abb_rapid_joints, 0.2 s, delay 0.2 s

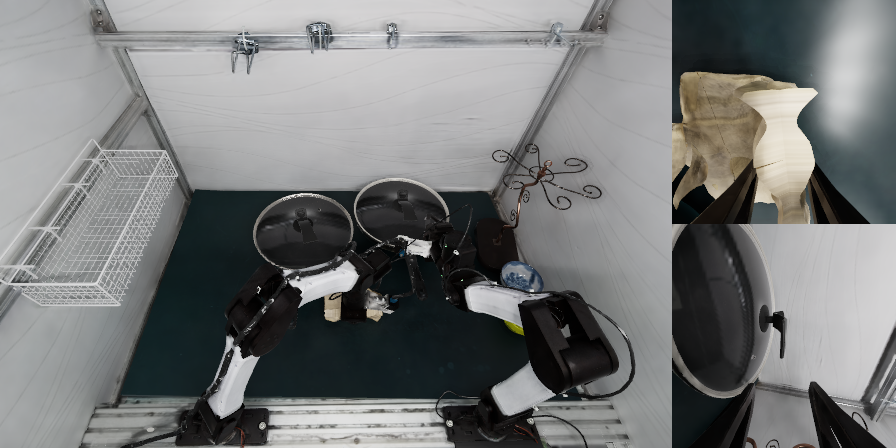R joints 14 91 39 39 10 -88, 449 -216 183, 98 8 -21, 20 2 98, 57. L joints -50 121 89 -54 -1 45, 266 -4 26, 5 -3 -100, -100 7 -5, 47. Camera -131 58 883, 64 -2 -76, -1 -100 1
T_ROB_R: MoveAbsJ [14.3,90.8,39.4,38.9,9.8,-87.6], vmax, fine, tool0;
T_ROB_R: g_MoveTo 56.9;
T_ROB_L: MoveAbsJ [-50.4,120.5,88.7,-54.5,-1.3,44.6], vmax, fine, tool0;
T_ROB_L: g_MoveTo 47.3;

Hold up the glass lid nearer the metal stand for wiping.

T_ROB_R: g_MoveTo 55.8;
T_ROB_L: MoveAbsJ [-50.4,120.5,88.6,-54.8,-1.9,44.2], vmax, fine, tool0;
T_ROB_L: g_MoveTo 46.5;
